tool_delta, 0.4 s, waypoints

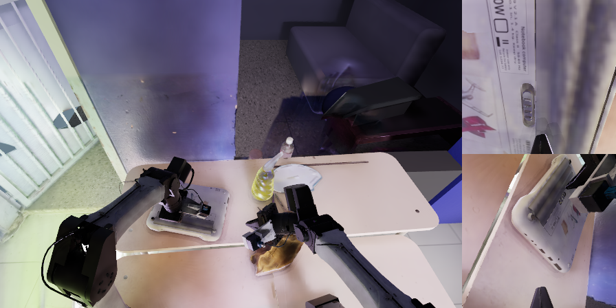R 72 677 344, -74 61 30, -32 -70 64, 0. L -163 741 410, 1 99 17, -18 17 -97, 0. Camera 800, 1 73 68, 100 -2 0

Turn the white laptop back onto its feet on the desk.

R500500500500500500500 L505483486508502499500
